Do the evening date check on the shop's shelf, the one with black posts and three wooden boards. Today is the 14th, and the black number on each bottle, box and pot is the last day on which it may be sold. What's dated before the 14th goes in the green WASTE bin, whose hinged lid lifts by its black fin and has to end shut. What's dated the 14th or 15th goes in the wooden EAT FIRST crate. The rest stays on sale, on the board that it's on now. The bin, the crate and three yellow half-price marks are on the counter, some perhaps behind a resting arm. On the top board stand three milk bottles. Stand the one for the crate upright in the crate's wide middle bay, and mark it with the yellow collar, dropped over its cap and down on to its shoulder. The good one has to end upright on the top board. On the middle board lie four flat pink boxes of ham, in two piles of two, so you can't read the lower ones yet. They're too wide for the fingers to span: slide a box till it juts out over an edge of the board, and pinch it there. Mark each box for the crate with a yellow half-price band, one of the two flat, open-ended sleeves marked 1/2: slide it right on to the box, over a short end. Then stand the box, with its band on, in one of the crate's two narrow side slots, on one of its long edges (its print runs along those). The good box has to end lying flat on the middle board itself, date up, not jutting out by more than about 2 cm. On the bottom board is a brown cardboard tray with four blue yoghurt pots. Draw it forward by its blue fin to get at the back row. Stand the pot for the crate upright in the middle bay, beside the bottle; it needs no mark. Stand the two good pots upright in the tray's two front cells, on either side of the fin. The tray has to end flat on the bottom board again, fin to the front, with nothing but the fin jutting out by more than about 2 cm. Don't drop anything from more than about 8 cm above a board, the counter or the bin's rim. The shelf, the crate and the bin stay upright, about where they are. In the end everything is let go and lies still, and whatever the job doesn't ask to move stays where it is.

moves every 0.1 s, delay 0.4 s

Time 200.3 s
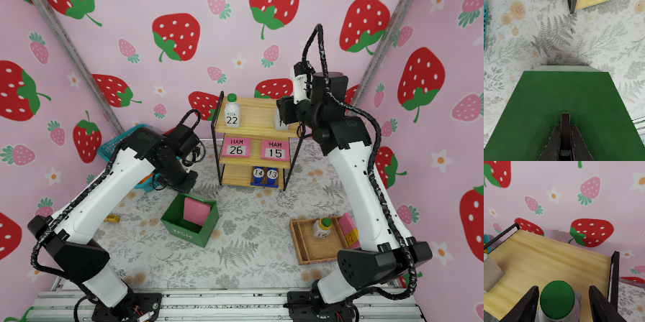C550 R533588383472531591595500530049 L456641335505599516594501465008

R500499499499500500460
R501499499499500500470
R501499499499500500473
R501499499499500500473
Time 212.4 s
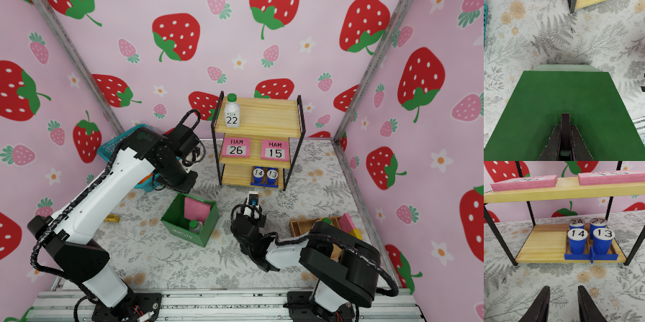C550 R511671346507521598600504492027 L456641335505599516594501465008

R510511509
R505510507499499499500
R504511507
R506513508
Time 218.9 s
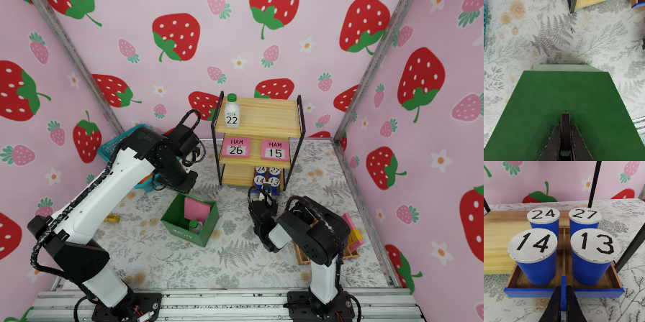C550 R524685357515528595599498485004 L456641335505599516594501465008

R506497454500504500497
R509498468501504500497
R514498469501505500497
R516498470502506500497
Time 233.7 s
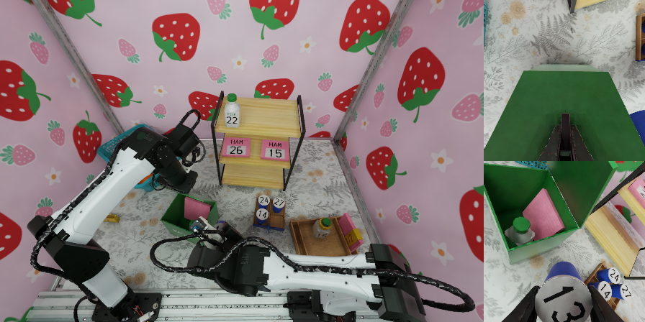C550 R481653308472558577569456558046 L456641335505599516594501465008

R464472509508508519490
R466474513508509519490
R465473517508510520490
R458474521508511521490
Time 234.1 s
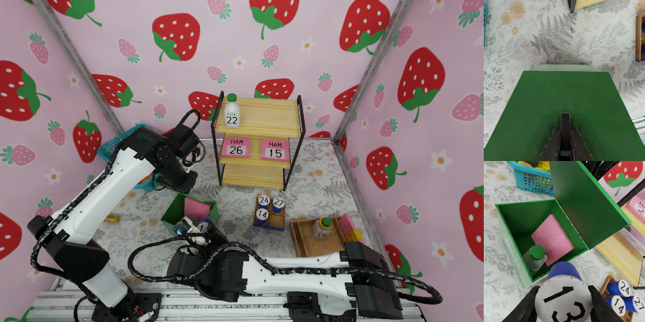C550 R469650308470549582575460552046 L456641335505599516594501465008

R469477518507510518490
R473482522506510517490
R475486528506510517490
R474488532506510517490
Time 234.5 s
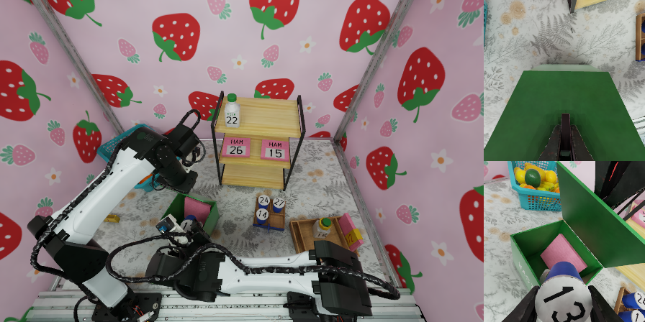C550 R455649311470541586582466545046 L456641335505599516594501465008

R483495531506509514490
R491495527505507512490
R496493524505506510490
R498490520504505509490
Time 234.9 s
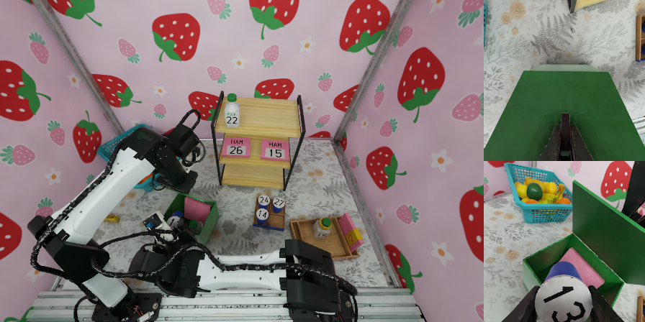C550 R447651315471537588587471540046 L456641335505599516594501465008

R501493516504504507490
R502495513504503506490
R503497511503503505490
R504499511503503504490
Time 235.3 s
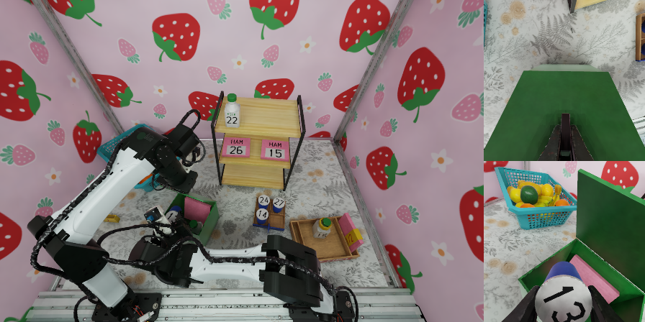C550 R444656322474534590590475535046 L456641335505599516594501465008

R504499511503503504490
R504499511503502504490
R504499511502502504490
R503496510502502504490
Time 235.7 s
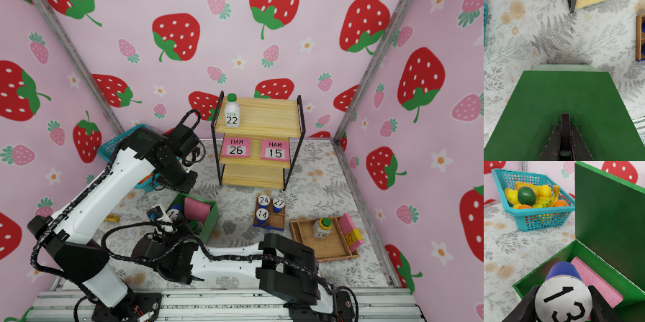C550 R444657323474533591591476534046 L456641335505599516594501465008

R501493509502502504490
R501492507502502504490
R501492507502502504490
R501491507502502505490
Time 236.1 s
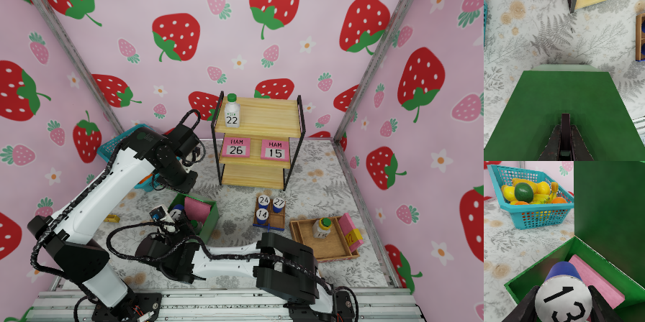C550 R445660324475533591591475534046 L456641335505599516594501465008

R500491507502502505490
R501492506502501504490
R501494504501501502490
R501495501
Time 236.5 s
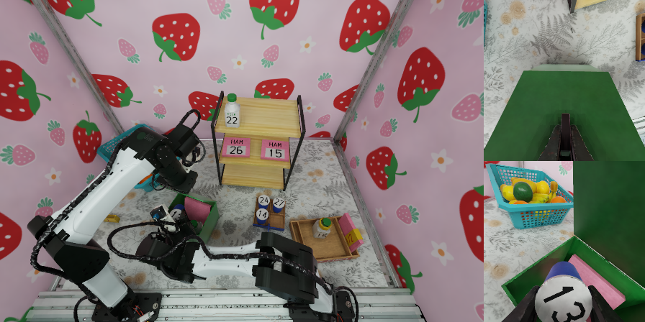C550 R445660325475532591591475533046 L456641335505599516594501465008

R501495500
R501495500
R501495500
R501495500
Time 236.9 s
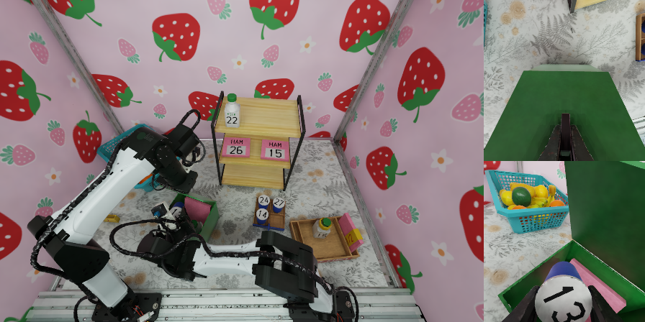C550 R445659326475531592592477532046 L456641335505599516594501465008

R501496500
R501496500
R501496500
R500496500
R500496500
R500496500
R500496500
R500496500
R500496500
R499496500
R499496500
R499497500
R500498500
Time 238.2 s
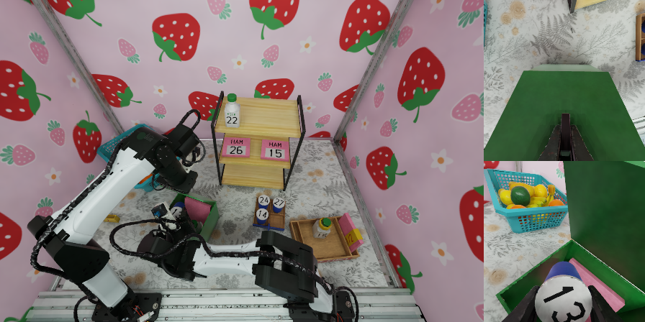C550 R445659326476531592592477532046 L456641335505599516594501465008

hold
hold
hold
hold
R500501500500500500516
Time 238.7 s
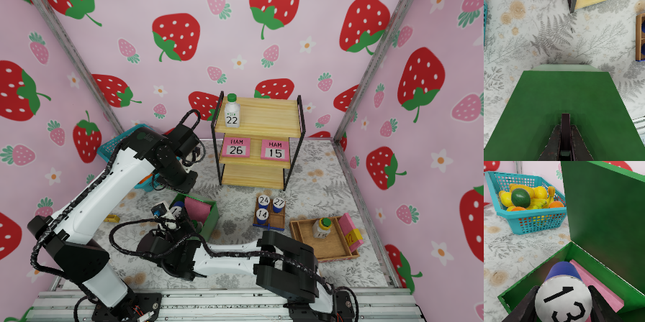C550 R445658326476531592592477532046 L456641335505599516594501465008

R500501500500500500516
R500501500500500500515
hold
hold
hold
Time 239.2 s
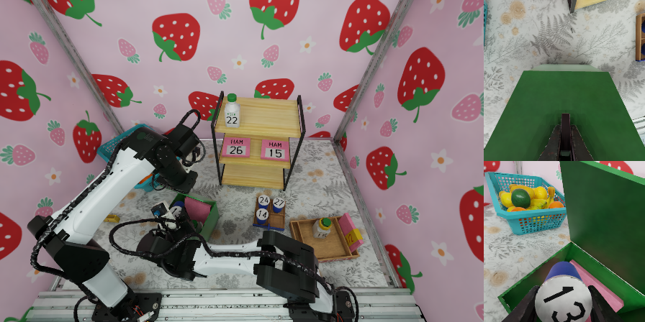C550 R445658326476531592592477532060 L456641335505599516594501465008

hold
hold
hold
hold
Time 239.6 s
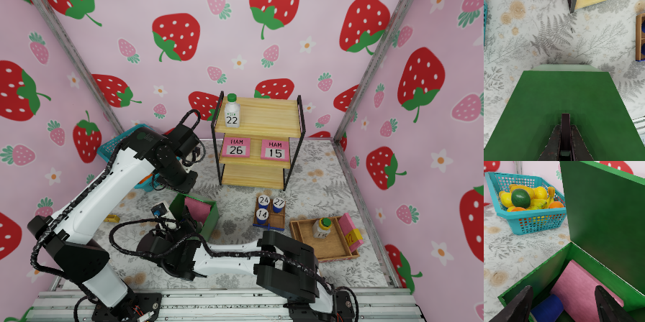C550 R445658326476531592592477532060 L456641335505599516594501465008

R506496489500501499500
R512492478499502498500
R518488467497501498500
R521487459494499499500
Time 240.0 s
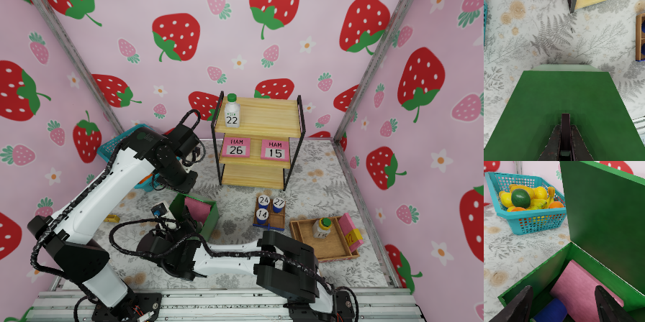C550 R445658326476531592592477532060 L456641335505599516594501465008

R519493465494498499500
R528505470490498498500
R535517473486497496500
R538522471483495496500
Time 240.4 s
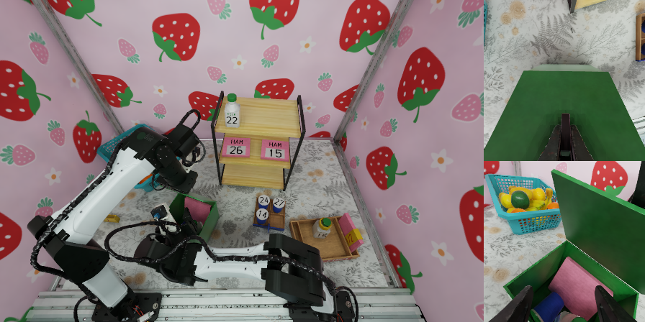C550 R447654321476531592592478532060 L456641335505599516594501465008

R540524472480494497500
R541526475479494497500
R542530479478494496500
R543533485478496494500
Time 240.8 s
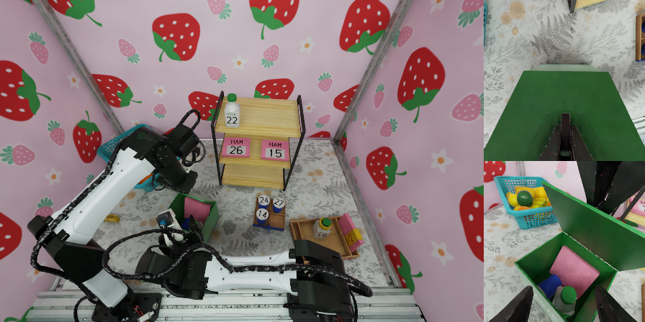C550 R455649313473537589592483535060 L456641335505599516594501465008

R544535490478497492500
R545536495478499491500
R545536500478500491500
R544536503478501490500
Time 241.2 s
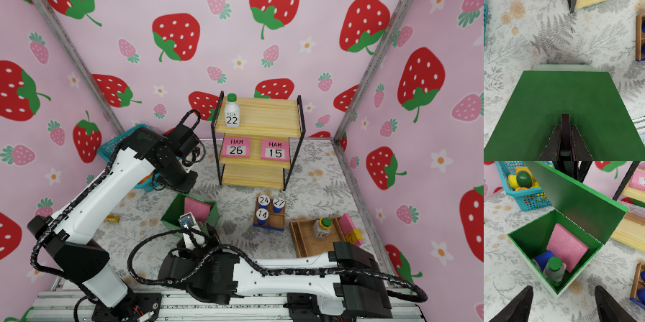C550 R469651306467552579590492542060 L456641335505599516594501465008

R543534504478501490500
R542532506479501490500
R541530507479501491500
R541529508480500491500
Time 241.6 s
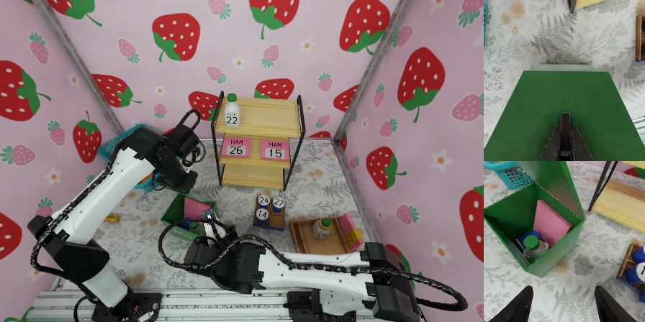C550 R483656309472566570591497540061 L456641335505599516594501465008

R539527509480501492500
R538526509481502492500
R537524510482503494500
R525520503485500495500
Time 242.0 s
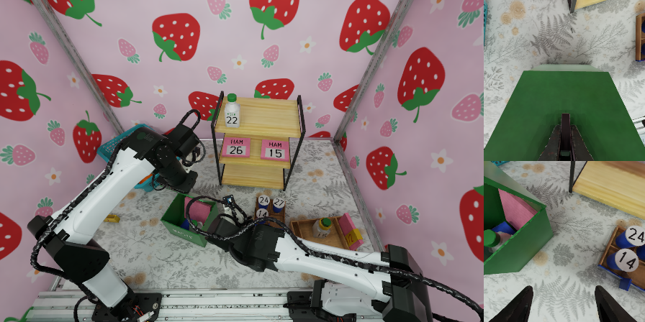C550 R496659317479576561594499533061 L456641335505599516594501465008

R524520503486501496500
R522520503486501497500
R523520505486503498500
R521520505487503498500
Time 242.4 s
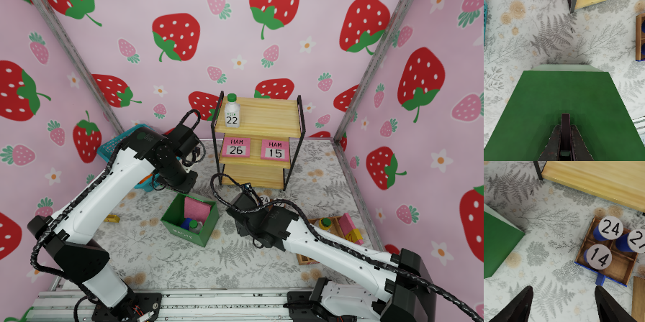C550 R507662324487583554597500525061 L456641335505599516594501465008

R511518499488500498500
R505522497489498497500
R501523496490498498500
R501523497491498498500
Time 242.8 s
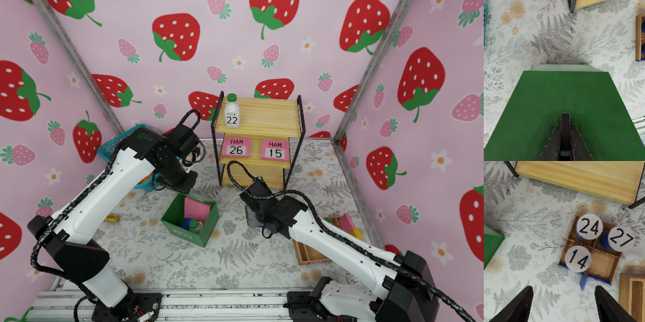C550 R517664329491587549599501517061 L456641335505599516594501465008

R501522498492499498500
R501523498492499499500
R501524498492499499500
R501525497492499499500
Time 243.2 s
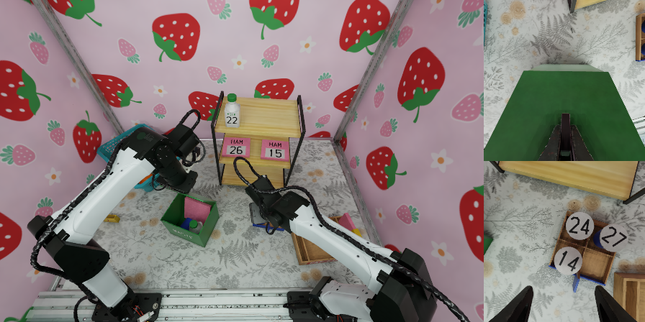C550 R519667330493589545599500516061 L456641335505599516594501465008

R501525497492498499500
R500523495492498499500
R499520494492498499500
R498518493493497499500
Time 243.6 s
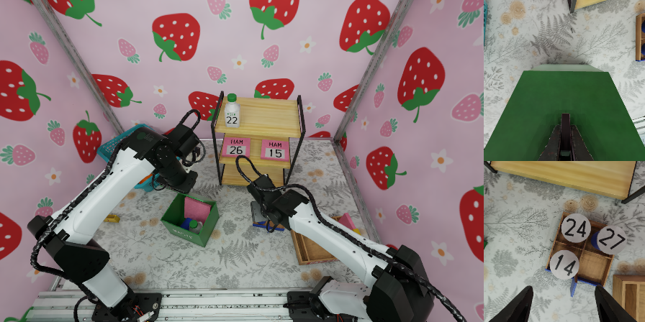C550 R520668332493589545599500514061 L456641335505599516594501465008

R498518492493497499500
R498518493493498499500
R498518492493498499500
R499515493493498499500
